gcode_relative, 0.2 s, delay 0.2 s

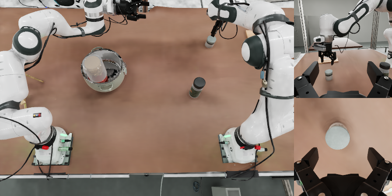R 678 -453 129, 4 -4 -100, 81 -58 5, 88. L 640 -8 335, -20 -98 6, -98 20 -1, 88. Camera -223 -5 1148, 39 0 -92, 0 -100 0

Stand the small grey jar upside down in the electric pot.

T1 G91 G1 X0.3 Y0.3 Z-0.2 A0.0 B0.0 C-0.2 S87.9
T2 G91 G1 X-0.1 Y-0.1 Z0.1 A0.0 B0.0 C0.0 S88.0
